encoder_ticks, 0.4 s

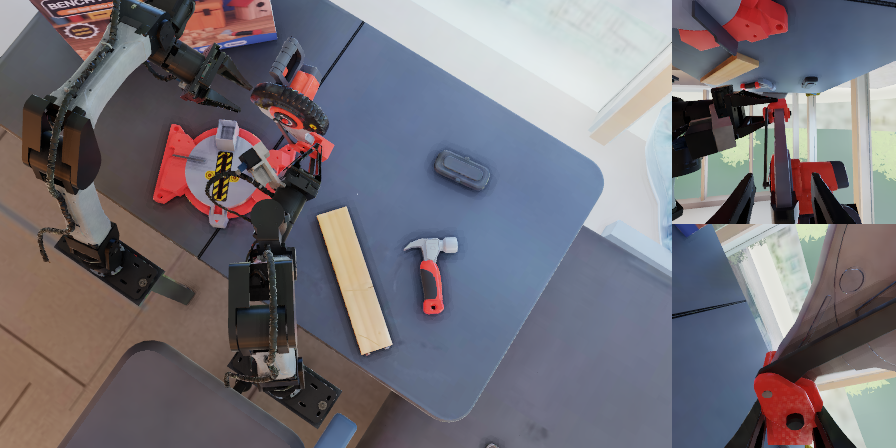R joints 37 103 24 73 29 -68, 375 -30 136, 99 14 -8, 12 -33 94, 33. L joints 10 108 90 -73 62 -89, 372 123 202, 14 -87 -48, 99 16 0, 44. Camera 75 -276 1355, 17 11 -98, 55 -83 0
2470,3216,2326,2883,2374,1279,33,2160,3279,3075,1219,2748,1038,44

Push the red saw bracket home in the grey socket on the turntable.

2469,3218,2328,2893,2372,1297,0,2159,3278,3069,1204,2758,1035,44
